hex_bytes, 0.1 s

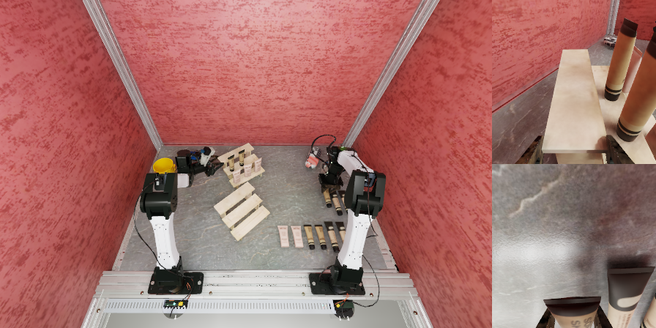R 411 854 518, -2 99 -15, 100 1 -6, 32. L -128 776 645, 82 20 54, 55 1 -83, 51. Camera 894, 1 78 63, 100 -1 0

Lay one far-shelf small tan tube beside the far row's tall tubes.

80D8038227FC802808C468008008008008008008AE
